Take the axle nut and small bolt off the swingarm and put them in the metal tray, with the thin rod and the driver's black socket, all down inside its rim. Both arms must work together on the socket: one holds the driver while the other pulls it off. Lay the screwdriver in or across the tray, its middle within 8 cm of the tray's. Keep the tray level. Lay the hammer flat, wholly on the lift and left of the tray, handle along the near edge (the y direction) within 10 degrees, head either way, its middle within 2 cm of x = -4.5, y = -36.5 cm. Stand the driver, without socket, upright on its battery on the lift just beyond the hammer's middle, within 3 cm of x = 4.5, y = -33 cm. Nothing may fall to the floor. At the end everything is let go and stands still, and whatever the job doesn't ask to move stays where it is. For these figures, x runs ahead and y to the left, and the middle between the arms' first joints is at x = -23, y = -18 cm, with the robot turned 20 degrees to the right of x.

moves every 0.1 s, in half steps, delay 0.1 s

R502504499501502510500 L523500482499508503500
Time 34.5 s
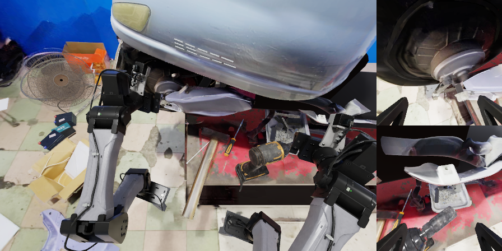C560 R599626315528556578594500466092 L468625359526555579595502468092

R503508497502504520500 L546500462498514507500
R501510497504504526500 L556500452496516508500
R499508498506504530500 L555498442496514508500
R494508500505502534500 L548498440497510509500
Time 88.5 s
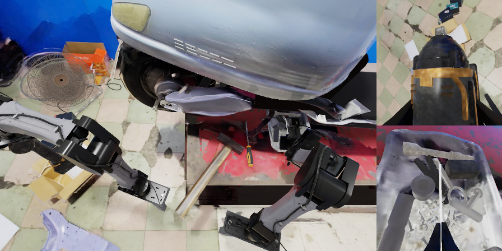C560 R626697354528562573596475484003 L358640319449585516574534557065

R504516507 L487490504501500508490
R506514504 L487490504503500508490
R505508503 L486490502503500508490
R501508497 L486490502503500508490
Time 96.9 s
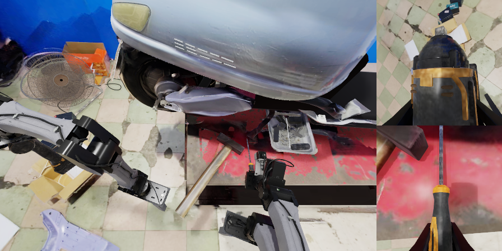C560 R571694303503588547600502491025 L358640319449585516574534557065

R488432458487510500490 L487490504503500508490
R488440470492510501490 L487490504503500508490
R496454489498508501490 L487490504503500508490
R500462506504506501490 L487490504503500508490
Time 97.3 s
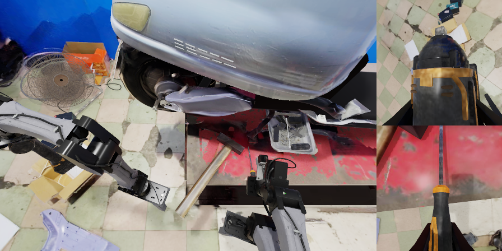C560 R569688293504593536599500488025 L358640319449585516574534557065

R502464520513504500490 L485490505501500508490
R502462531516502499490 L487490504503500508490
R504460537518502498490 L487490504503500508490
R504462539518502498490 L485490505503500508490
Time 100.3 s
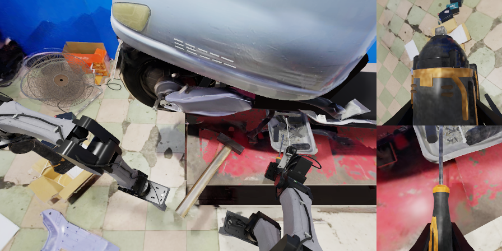C560 R598690311526582551591497458025 L358640319449585516574534557065

R565486576513482481490 L487490504503500508490
R564490574511482482490 L487490504503500508490
R560496575508480480490 L487490504503500508490
R556498568507482483490 L485490505503500508490
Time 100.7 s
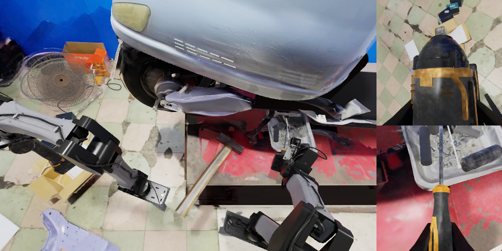C560 R607690321528579554593493463025 L358640319449585516574534557065

R553500565508484485490 L487490504503500508490
R550500563507488489490 L487488504503500508490
R537500547506490492490 L485490505501500508490
R531502542504492494490 L487490504503500508490
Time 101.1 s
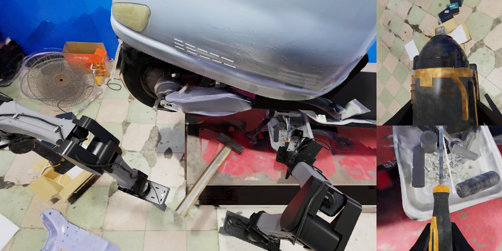C560 R614691331529577557594488468025 L358640319449585516574534557065

R525506538503494497490 L484490503503500508490
R526510540502494499490 L484490503503500508490
R518510530 L487490504503500508490
R513512525502494499490 L487490504503500508490
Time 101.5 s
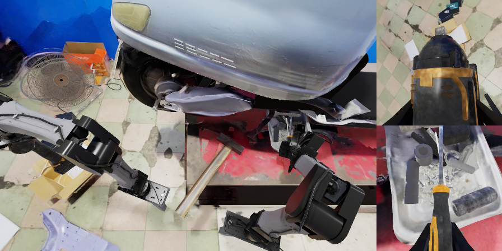C560 R619692337530576558594488468025 L358640319449585516574534557065

R509514522 L485490505503500508490
R509516522 L485488505503500508490
R508514518 L487490504501500508490
R508516516 L487490504503500508490
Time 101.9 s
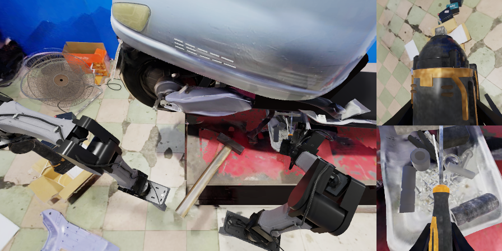C560 R621693340530576557594488468025 L358640319449585516574534557065

R505518515 L486490502503500508490
R503522516 L486488502503500508490
R502520514 L487488504501500508490
R502512512 L487490504503502508490
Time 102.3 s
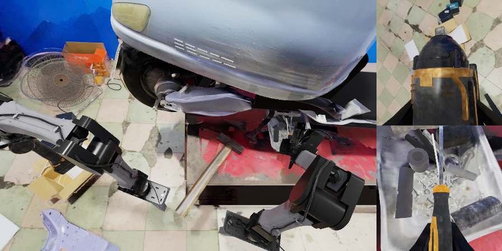C560 R622695341529576557594488468025 L358640319449585516574534557065

R501508510 L487490504503500508490
R499506509 L486490502503500508490
R498508507 L487488504503500508490
R498508507 L487490504503500508490
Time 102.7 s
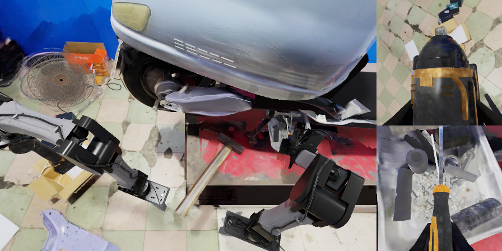C560 R622695342530576558594488468025 L358640319449585516574534557065

R498508507 L487490504503500508490
R497508505 L485490505503500508490
R497506503 L487490504503500508490
R496506501 L487490504503500508490
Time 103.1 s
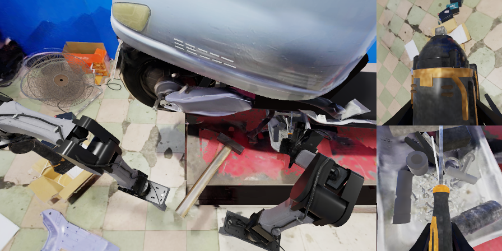C560 R622695343530575559594488468025 L358640319449585516574534557065

R495506497 L487490504503500508490
R497506497 L487490504503500508490
R496506495 L487490504501500508490
R496506495 L487490504501500508490
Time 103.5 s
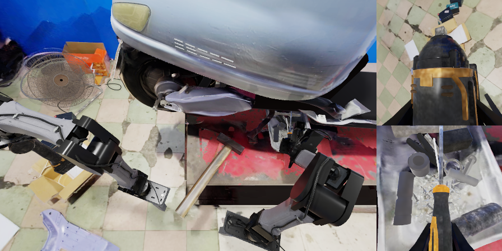C560 R622695343529575560594487470025 L358640319449585516574534557065

R496506495 L487490504503500508490
R496506495 L486490502503500508490
R496506495 L486490502503500508490
R497506497 L487490504501500508490
R497506497498500501514 L485490505503500508490
R497506497498500501514 L485490505503500508490
R497506497498500501512 L486490502503500508490
R499504496 L487490504503500508490
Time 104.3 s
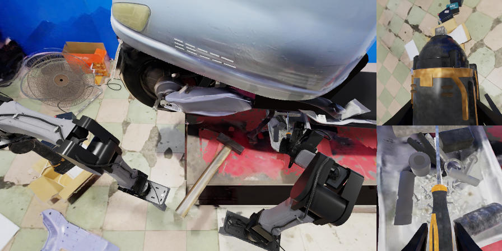C560 R622696343529575560595488470037 L358640319449585516574534557065

R499504496 L485490505503500508490
R499504496 L485490505503500508490
R493484479 L487490504503500508490
R486466465 L487490504503500508490
R472446440 L485490505503500508490
R465426425 L485490505503500508490
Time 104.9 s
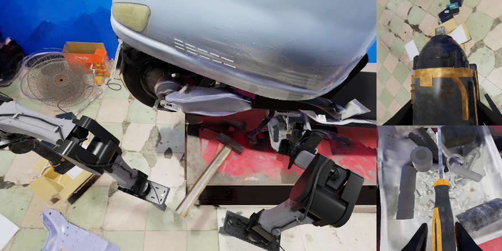C560 R620695341528576559595488471038 L358640319449585516574534557065

R452430423502502499506 L487490504503500508490
R443450424501504502506 L487490504503500508490
R435472424497504505500 L487490504503500508490
R452488442496504506500 L485490505503500508490
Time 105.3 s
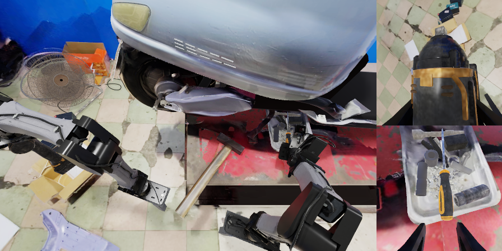C560 R613684331530573561595486471043 L358640319449585516574534557065

R443496460499510509506 L487490504503500508490
R432500472503514509506 L487490504503500508490
R415504471506518511500 L487490504503500508490
R443498474506520506500 L485488505503500508490
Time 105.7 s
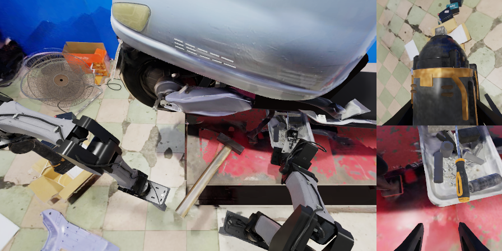C560 R601684327526574562596489473048 L358640319449585516574534557065

R453496478506526506506 L485490505503500508490
R449498479504528507506 L486490502501500508490
R432500480504528507500 L484490503503500508490
R455498479504528505500 L484490503503500508490
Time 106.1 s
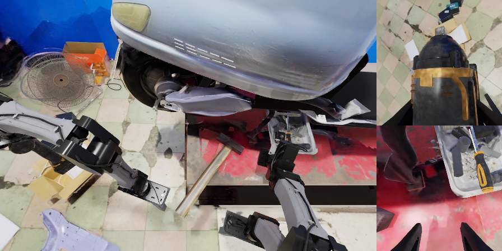C560 R588684326525573564595493470053 L358640319449585516574534557065

R463498478497534505507 L487490504503500508490
R459500478493536504507 L485490505503502508490
R441498481489536506500 L485490505503502508490
R465490488493534504500 L487490504503500508490
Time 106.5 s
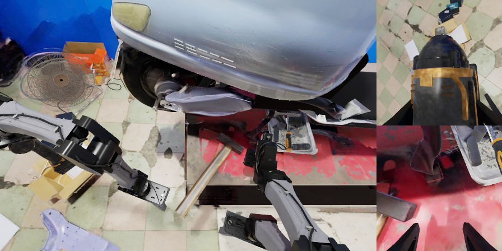C560 R575686325525576560594496466060 L358640319449585516574534557065

R472486492493538504507 L487488504503502508490
R465488490492540503507 L487490504503500508490
R444490491491538503500 L487490504503500508490
R463488489494534500500 L487488504503500508490
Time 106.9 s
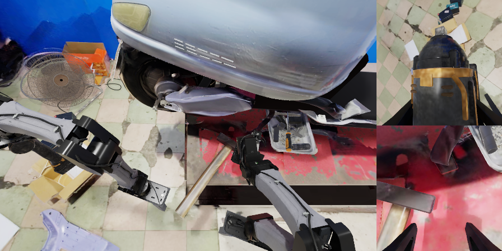C560 R564686325527580553591497459066 L358640319449585516574534557065

R470490485497536499509 L487490504503502508490
R467490483497536499509 L487490504501502508490
R448490488499532498505 L487490504501500508490
R467486490501528497500 L487488504503500508490
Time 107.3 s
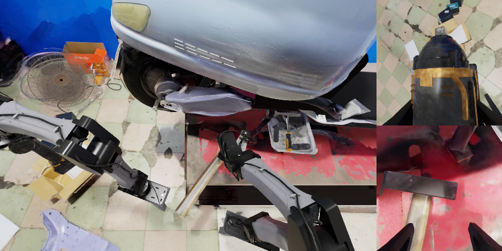C560 R552686325528583548588498452074 L358640319449585516574534557065

R473486490501530497500 L487488504503500508490
R473488490501532496500 L487490504503500508490
R467502490500528494500 L485490505503500508490
R471514489500524494500 L487490504503500508490
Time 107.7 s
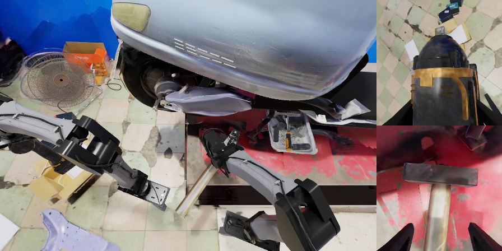C560 R541687326528584546584502445075 L358640319449585516574534557065

R500530487501522491500 L487490504503500508490
R516534492503518491500 L485490505503500508490
R524524496506516492500 L485490505503500508490
R525524498506512492500 L487490504503500508490
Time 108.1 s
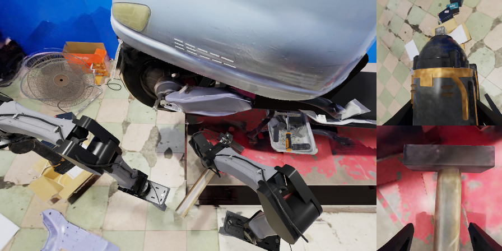C560 R537693324531586541580500441075 L358640319449585516574534557065

R523522499508510491500 L487490504503500508490
R521522501507508489500 L485490505503500508490
R523516499505508490500 L487490504503500508490
R521512501505508490500 L487490504503500508490
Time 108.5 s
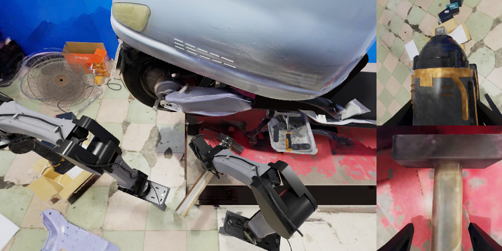C560 R537697324531586541580500439075 L358640319449585516574534557065

R521510499505508490500 L487488504503500508490
R522512497505508490500 L487490504503500508490
R526514496505506490500 L487490504503500508490
R524514496505506490500 L487490504503500508490
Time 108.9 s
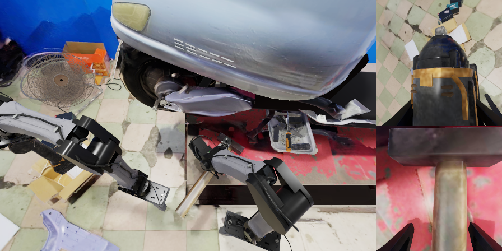C560 R537700324531586541579500439075 L358640319449585516574534557065

R522508497505506490500 L485490505501500508490
R523502499505506490500 L485490505503500508490
R523496499505506490500 L487490504503500508490
R524496496504506488500 L486490502503500508490
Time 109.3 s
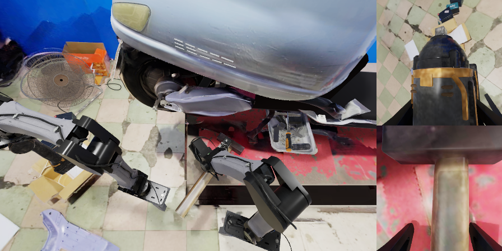C560 R537702324531586542579501439075 L358640319449585516574534557065

R524496496503506489500 L485490505501500508490
R526496496503506489500 L487490504501500508490
R523496494503506489500 L487490504503500508490
R517498494501506491500 L486490502503500508490
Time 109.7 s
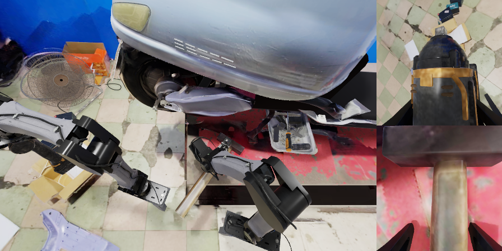C560 R538702325532584543579501438075 L358640319449585516574534557065

R511498496501504496500 L486490502503500508490
R507498496 L487490504503500508490
R504500494 L487490504503500508490
R504500494 L487490504503500508490
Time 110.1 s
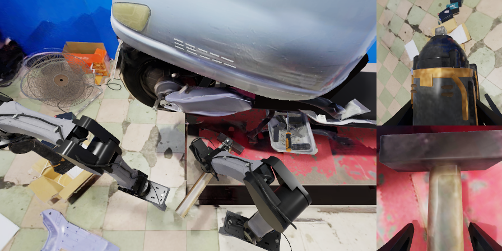C560 R539701325535583544578501437075 L358640319449585516574534557065

R503500495 L487490504503500508490
R503500495 L487490504503500508490
L487490504503500508490
L485490505503500508490
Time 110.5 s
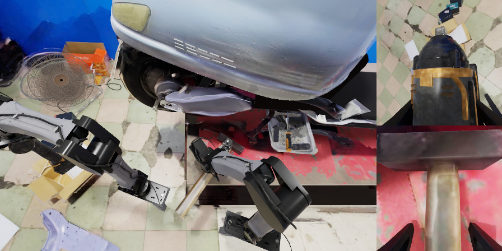C560 R540701324536583543577499437075 L358640319449585516574534557065

L485490505503500508490
L487490504503500508490
L487490504503500508490
R498494507504500501460 L487490504503500508490
